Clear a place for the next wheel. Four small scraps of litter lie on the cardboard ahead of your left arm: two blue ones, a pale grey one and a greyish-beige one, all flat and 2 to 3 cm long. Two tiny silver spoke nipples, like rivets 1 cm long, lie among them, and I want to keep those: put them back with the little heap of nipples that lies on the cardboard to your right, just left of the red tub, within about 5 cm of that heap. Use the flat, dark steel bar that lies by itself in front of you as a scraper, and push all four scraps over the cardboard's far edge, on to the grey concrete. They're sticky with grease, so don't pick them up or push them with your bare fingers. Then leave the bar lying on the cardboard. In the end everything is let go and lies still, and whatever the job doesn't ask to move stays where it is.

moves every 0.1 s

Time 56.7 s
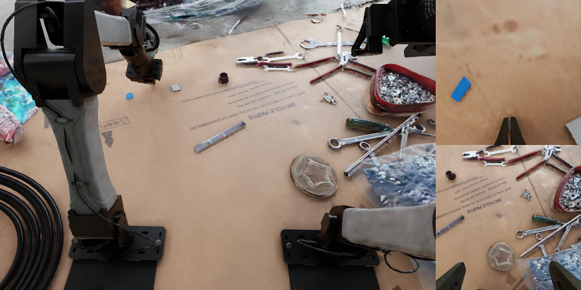C558 R570563338498588548600501501092 L444636398503593536600501491004

L501501498
L501502498
L502501498
L502501498500500499506
L501501498
L501501498
L502501498
L501501498
L501501498
L501502498
L501502498
L501501498
L501502498
L501501498
L501502498
L501501498
L501483502504500499500
L501464505508500499500
L503444508513501499500
L505424512518501499500
L514416517522503499500
L522421520523504499500
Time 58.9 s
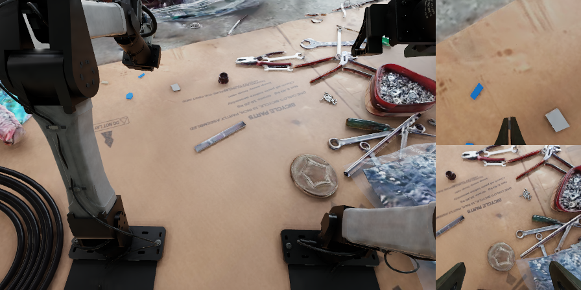C558 R570563338498588548600501501092 L447621401503588548599502489004

L530446521518506499500
L533466519513506498500
L532484516508506499500
L532497514505505499500
L534502513504505499500
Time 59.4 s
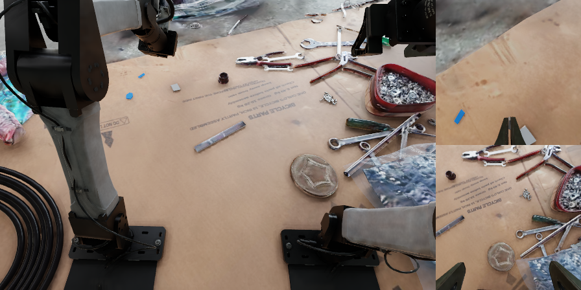C558 R570563338498588548600501501092 L461615408509581558598503480004

L537502512503506499500
L539494512505506498500
L540488513507506498500
L540488511507506498500
L540490510506506498500
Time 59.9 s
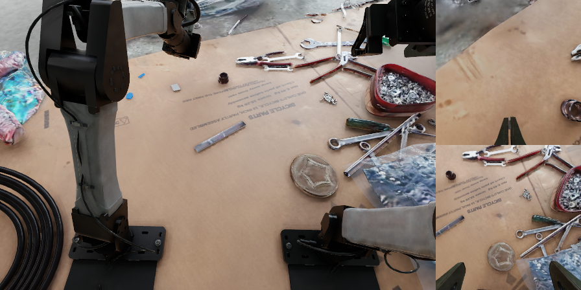C558 R570563338498588548600501501092 L479617411517579559595503470004

L540492508506506498500
L540491507506506498500
L540491505506505497500
L540490505506505497500
L540490504506505497500
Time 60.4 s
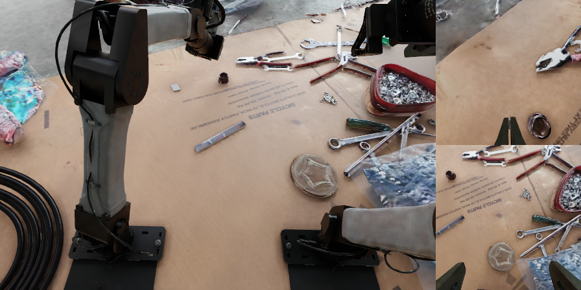C558 R570563338498588548600501501092 L496617412524575561592502461004

L540491503506506497500
L540491501506506497500
L540491500505506497500
L541491499505505497500
L541490498506505497500
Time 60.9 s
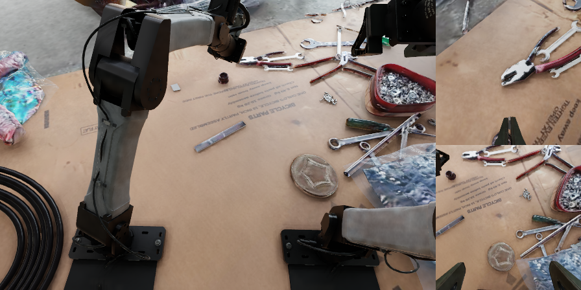C558 R570563338498588548600501501092 L514617411532572562588502452004

L540490496506505497500
L540491495505505497500
L539491495505505496500
L539491494505505496500
L539491492504505496500
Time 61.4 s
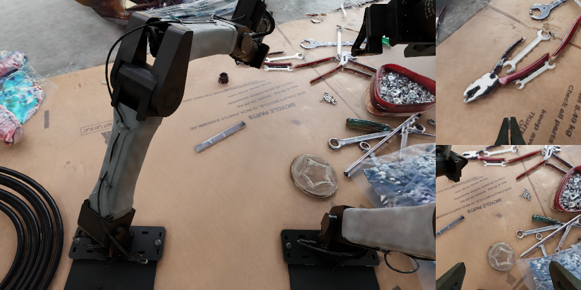C558 R570563338498588548600501501092 L532618407540568561583502444004

L539491492505506496500
L539490491505506496500
L539491489504506496500
L539491488504505496500
L539491487505505495500
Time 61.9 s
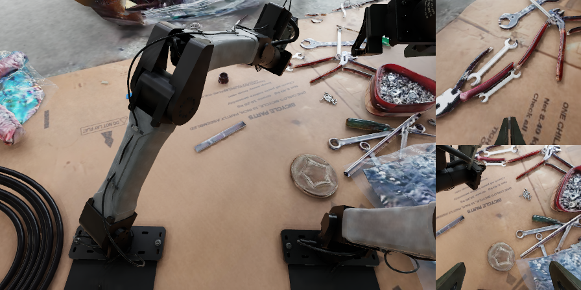C558 R570563338498588548600501501092 L549618401548564560577502436004

L538491486504505495500
L536492485504505496500
L536491485504505496500
L536491484504505495500
L536491482504505495500
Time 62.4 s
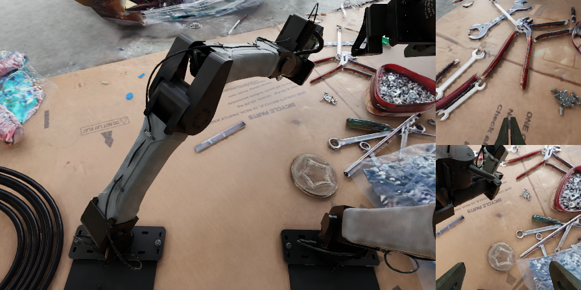C558 R570563338498588548600501501092 L565618392556560557571501430004

L535491481503505495500
L535491480503505495500
L534491480504505495500
L533492479503505495500
L532495479503505496500
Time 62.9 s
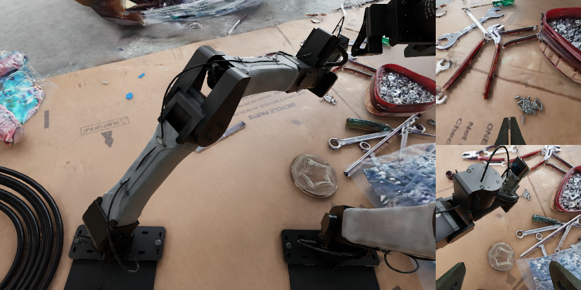C558 R570563338498588548600501501092 L579619382563556553565500424004

L529503480502505497500
L525511482501504498500
L516520488499502500500
L508521494499501501500
L504516499499500501500
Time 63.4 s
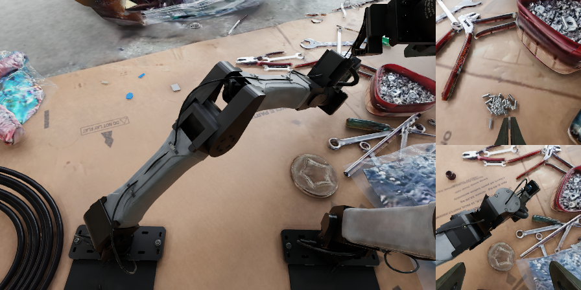C558 R570563338498588548600501501092 L587629374565559549560500420004

L502505503
L502501503
L502500503501499499500
L501503502
L500506502500499500500
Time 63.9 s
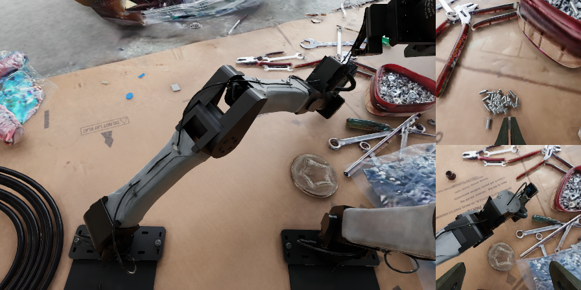C558 R570563338498588548600501501092 L587633374564560548560500420004

L501503501
L500501500499500501500
L498500499
L498500499499500501500
L497501499498500502500
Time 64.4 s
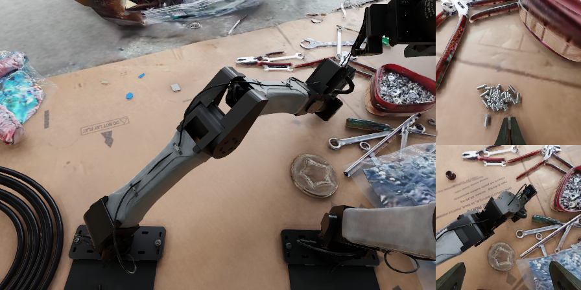C558 R570563338498588548600501501092 L586635374562562548561500420004

L497500499
hold
hold
hold
L499500500500500500538
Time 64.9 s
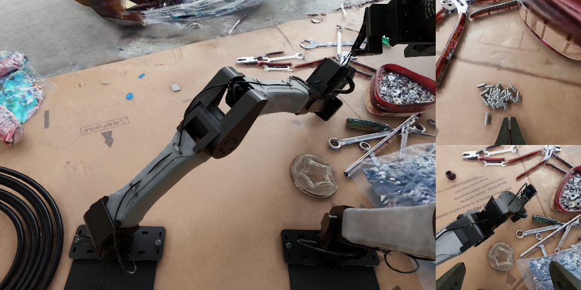C558 R570563338498588548600501501092 L586635374562563547561500420004

L499500500500500500538
L499499500500500500520
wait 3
L502479502502500497500
L503460503504500494500
L500443506506500492500
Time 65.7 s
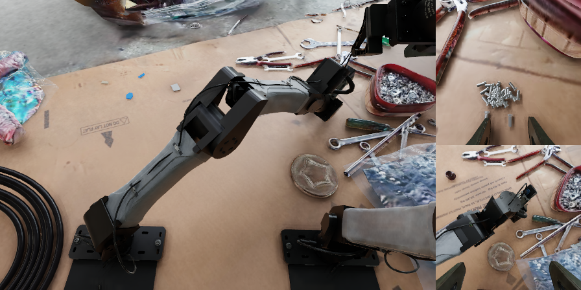C558 R570563338498588548600501501092 L586635373561563547561500420042

L495426508507500490500
L496429508507500490500
L486440512507501491500
L472461515505501494500
L460470517503502497500
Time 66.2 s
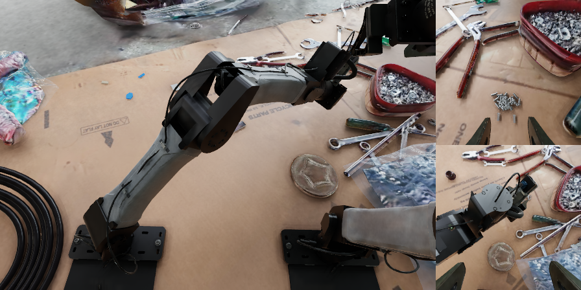C558 R570563338498588548600501501092 L582622375565557550561499421042

L457466517504502497500
L458457513506502495500
L460452508507503494500
L460455504507504495500
L458462503506504495500
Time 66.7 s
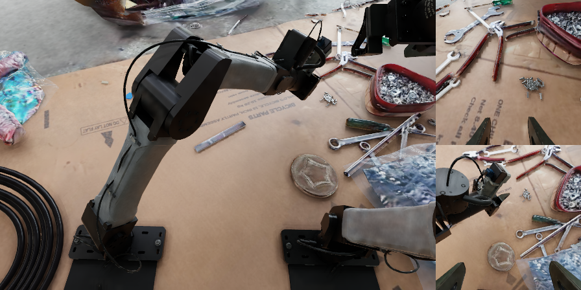C558 R570563338498588548600501501092 L565617379566555551561500421042

L456467501506504496500
L455470498506504496500
L456470495506504496500
L457470493507504496500
L457472490507504496500
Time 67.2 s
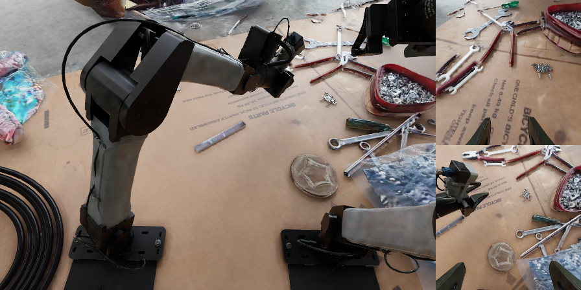C558 R570563338498588548600501501092 L547613378568552552560501420042

L457475489507503497500
L457477486507503497500
L458479485507503497500
L459481483507504497500
L459482481507504497500
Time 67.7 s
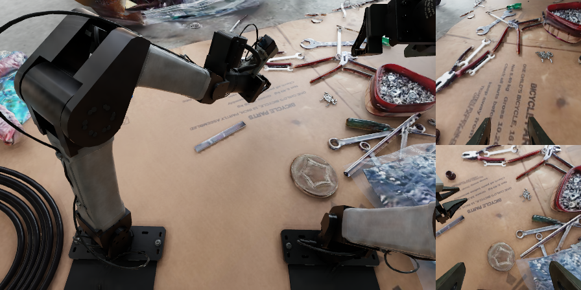C558 R570563338498588548600501501092 L530611372569549553560503420042

L460485478507504497500
L462486477508504497500
L463488475508504497500
L464491474507503498500
L465493473507503498500
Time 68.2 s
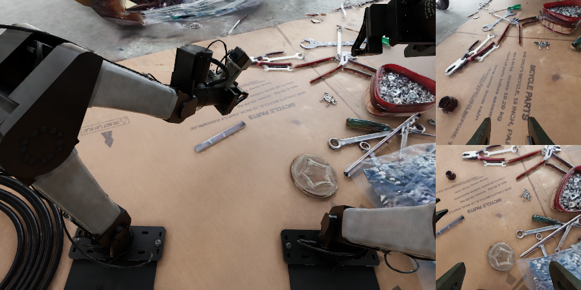C558 R570563338498588548600501501092 L514611363570545555559506420042

L466494472508503498500
L467496470508503498500
L468498469507504498500
L470500468507504498500
L472501467508504498500
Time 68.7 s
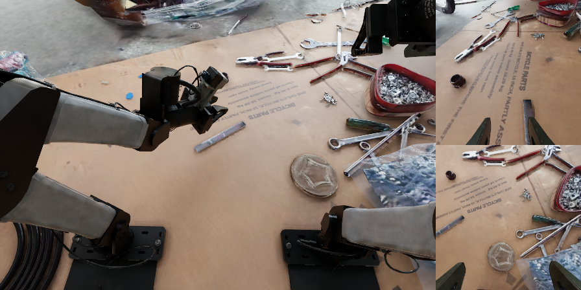C558 R570563338498588548600501501092 L501613351571541557559510420042

L475504466507503499500
L476507466506503499500
L479513468503503500500
L481520470501503501500
L486527475496503502500
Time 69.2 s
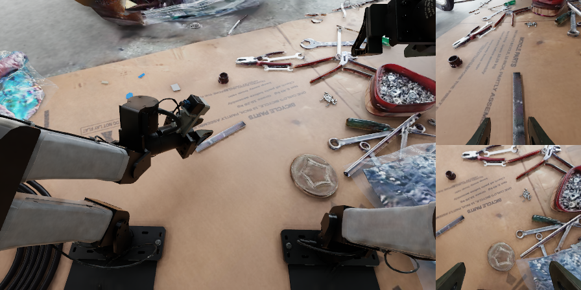C558 R570563338498588548600501501092 L492621339571541557558510419042

L490530479493503503500
L494521486494503502500
L495519489495502502500
L496518490494502502500
L496516490495502502500
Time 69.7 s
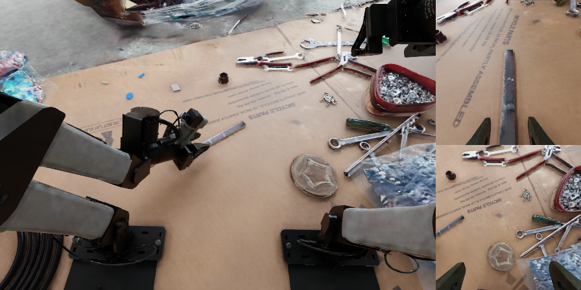C558 R570563338498588548600501501092 L490631335570550551557504418042

L500502499499501500500
L504492506502501499500
L507486513504501499500
L510480519506500498500
L508483516506500498500
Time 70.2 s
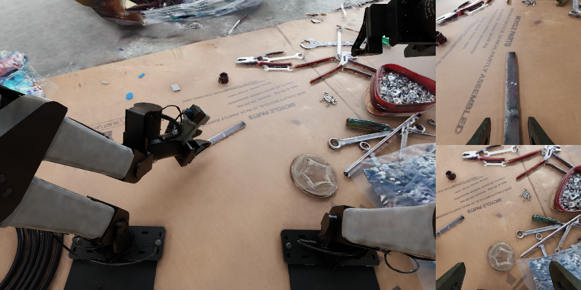C558 R570563338498588548600501501092 L491629338570550551557504418042

L505489508503500499500
L503493505
L503492505503500499500
L503491505503500498500
L502491504503500498500
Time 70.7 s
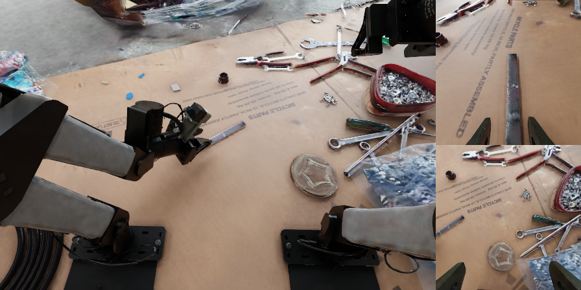C558 R570563338498588548600501501092 L492629338570551551557504418042

L502491504503500498500
L502491504503501499500
L502491504504501499500
L503491505504501499500
L503490505504501498500
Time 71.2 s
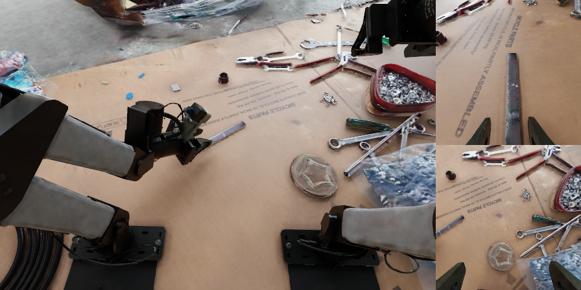C558 R570563338498588548600501501092 L492629338569551551557503418042

L503490505504501498500
L503490505504501498500
L502498504502500499500
L501505504501500500500
L501506503500500500500
L500506502499500500500
L500503501500500500500
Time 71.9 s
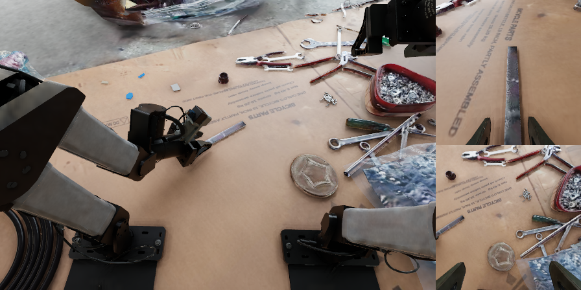C558 R570563338498588548600501501092 L491633338569553549557502418042

L500503501500500500500
L500500502
L500501501500500500500
L500502501500500500500
L500503500499500500500
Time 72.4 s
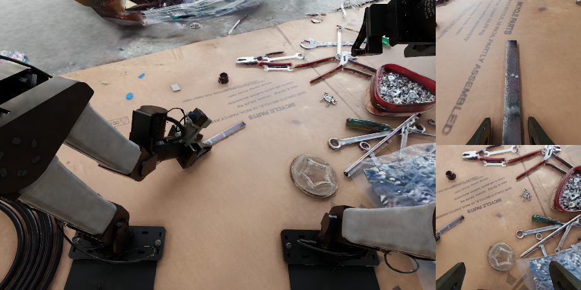C558 R570563338498588548600501501092 L491636338568555548557500418042

L500504500
L499503499
L499504498
L499503498
L498503498
L498503498
L499503498
L499503497
L498503498
L498503498
L499503498
L499503497
L498503498
L498503498
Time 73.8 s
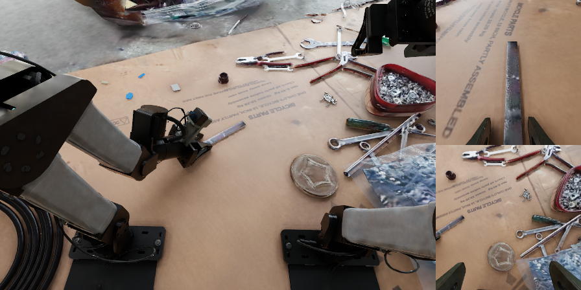C558 R570563338498588548600501501092 L492636338569554548557501418042

L499502499499500500460
L500500500500500500460
L500500500500500500483
L500500499500500500483
L500501499500500500483
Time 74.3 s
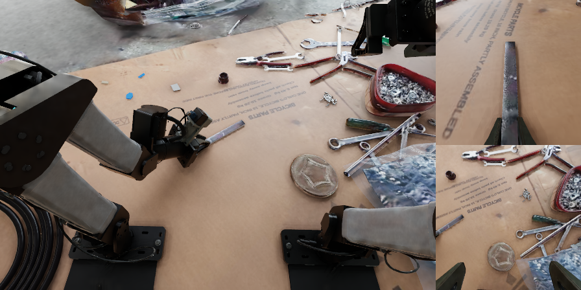C558 R570563338498588548600501501092 L492636338569554548557501418018

L499501499
L502493505502500499490
L504486511505500498490
L504486511505500498490
L503487509505500498490
L503488507504500498490
L503488507504501498490
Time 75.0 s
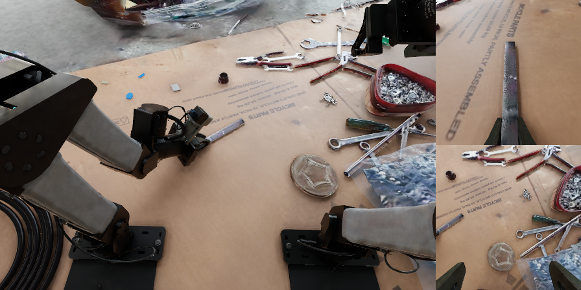C558 R570563338498588548600501501092 L492635339568554549558501418018

L504488507504501498490
L504487507505501498490
L504487506505501498490
L504487507505501498490
L504487507505501498490
L504487507505501498490
L504487507505501498490
L504487506505501498490
L503488505504501498490
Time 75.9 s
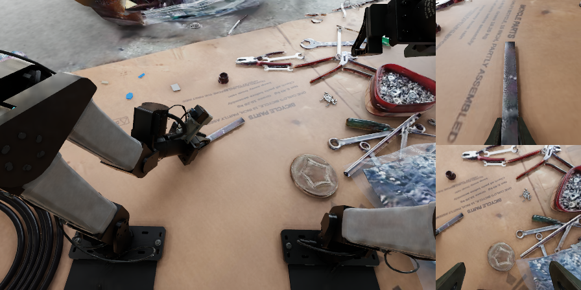C558 R570563338498588548600501501092 L492635340568554549558501418018

L503490504504501498490
L503490504504501498490
L503491504503501498490
L503491503503501498490
L503491503503501498490
L502491503503501498490
L502491503503501498490
L502491503503501498490
L502491503503501498490
L502491503503501498490
L503492502503501498490
L503494501
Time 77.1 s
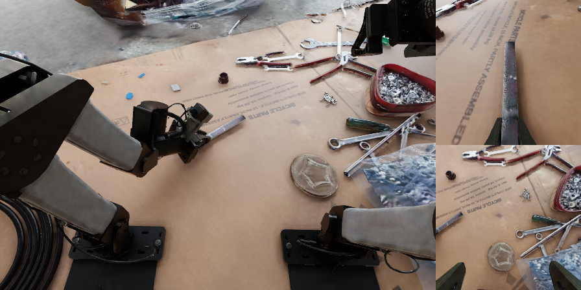C558 R570563338498588548600501501092 L492633341569552550558503418018

L502497501
L501497500
L501498500
L501498500
L501498500
L501498500
L501498500
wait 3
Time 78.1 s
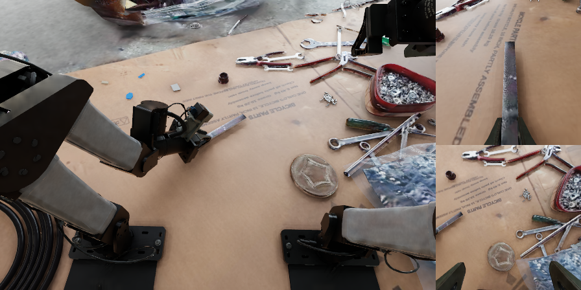C558 R570563338498588548600501501092 L493633341569552550557503418017

hold
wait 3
L501481504506500498490
L503462509513500496490
L499450512514495494490
L494451512510490495490
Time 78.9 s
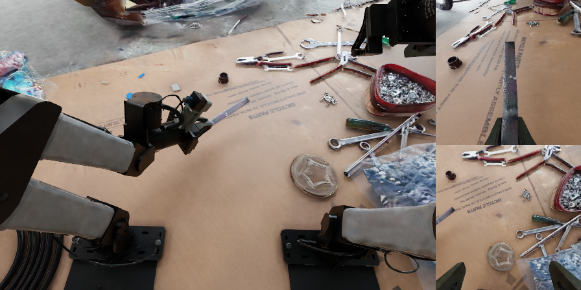C558 R570563338498588548600501501092 L493619343572540558558511420017

L487470512499483497490
L481485513492479498490
L477498512487476499490
L475501511486474499490
L473499510487473499490
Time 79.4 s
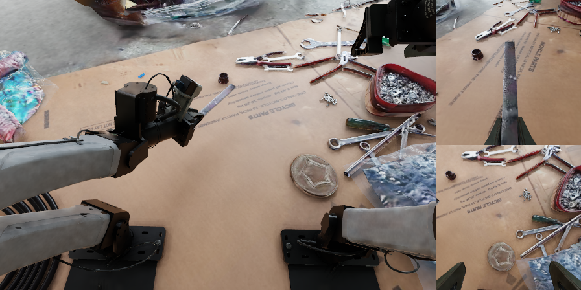C558 R570563338498588548600501501092 L487614345558546567575501434017

L471497510488472499490
L469496507490472499490
L468496505490471499490
L466495502491471500490
L465493500492470500490
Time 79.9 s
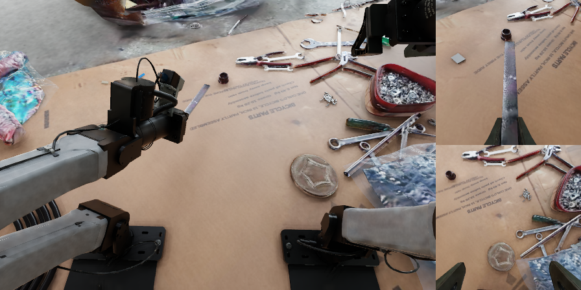C558 R570563338498588548600501501092 L477613344536558573592491461017

L462491498494470501490
L460490496495469501490
L465499500494472504490
L470509504491476506490
L481512518493482506490
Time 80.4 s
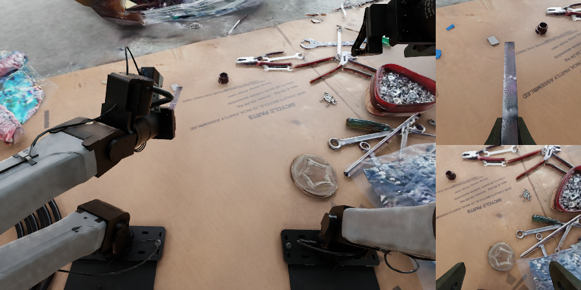C558 R570563338498588548600501501092 L467613342514567573599491490017

L489511526496487505490
L494506526499491504490
L493507522499493504490
L491510518497493504490
L490512516496493505490
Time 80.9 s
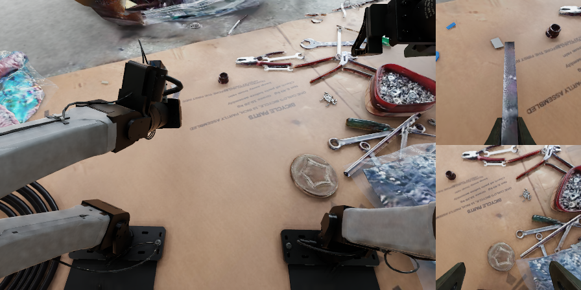C558 R570563338498588548600501501092 L468616350509570571600492496017

L489511508496494505490
L488509502496495505490
L487509499496495505490
L486510497495495506490
L486511496495495506490
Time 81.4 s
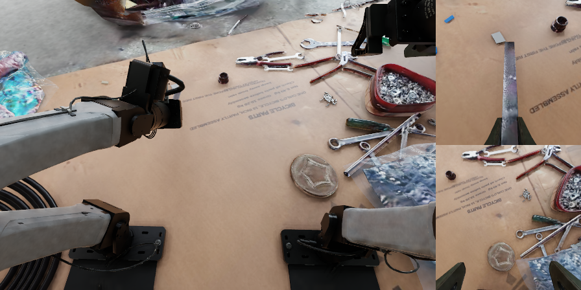C558 R570563338498588548600501501092 L467618350507573568600493496017

L486511496495495506490
L487509498496495505490
L488507500497495505490
L488506501498495505490
L488506501498495505490
L488506501498495505490
L489506501498495505490
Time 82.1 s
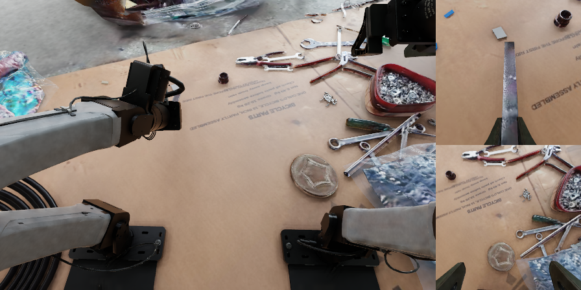C558 R570563338498588548600501501092 L467619349506574567600494497017

L489506501498495505490
L490504501499496504490
L492503501499497503490
L492503501499497503490
L492503501499497503490
L493503501499497503490
L493503501499497503490
L493503501499497503490
L493503501499497503490
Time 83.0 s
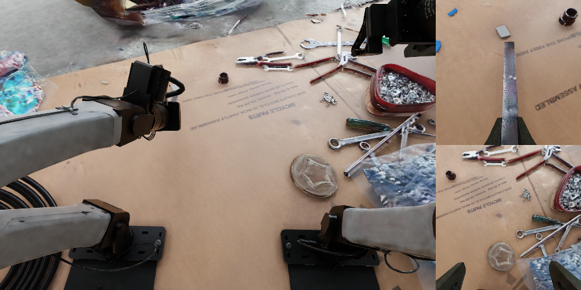C558 R570563338498588548600501501092 L466620349504575566600496499017

L493503501499497503490
L494503500499498502490
L496501500
L498501500
hold
